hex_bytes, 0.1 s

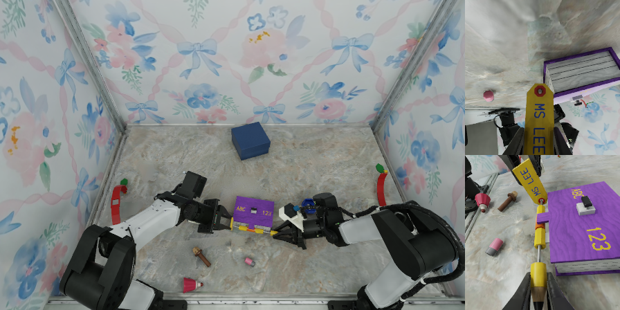R 141 845 341, -91 40 2, 14 25 96, 16. L -14 796 358, 71 70 5, 17 -25 95, 29. Camera 881, 0 78 62, 100 0 0

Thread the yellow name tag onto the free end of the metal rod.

800800800800800800E637FE7F28027D07FE831BC6
